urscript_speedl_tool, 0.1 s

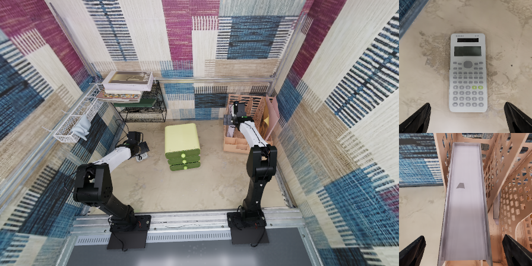R 223 689 683, 3 67 74, 100 -1 -3, 91. L -411 804 511, -30 82 49, 86 1 51, 91. Camera 893, 0 77 64, 100 0 0

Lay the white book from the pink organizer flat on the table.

speedl(in_tool([-0.016, -0.006, 0.067, -0.04, -0.07, -0.05]), a=5) # right
rq_move(0) # right
speedl(in_tool([0.000, 0.000, 0.000, 0.00, 0.00, 0.00]), a=5) # left
rq_move(0) # left
